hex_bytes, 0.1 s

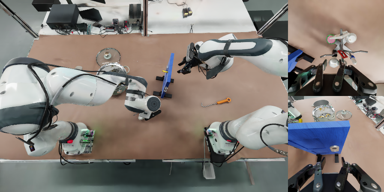R 251 717 479, -53 84 10, 20 1 98, 58. L -12 851 254, -15 95 28, -88 0 -48, 46. Camera 935, -1 94 35, 100 1 0

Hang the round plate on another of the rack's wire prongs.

80080080080080080052E7DD80178E800800800754
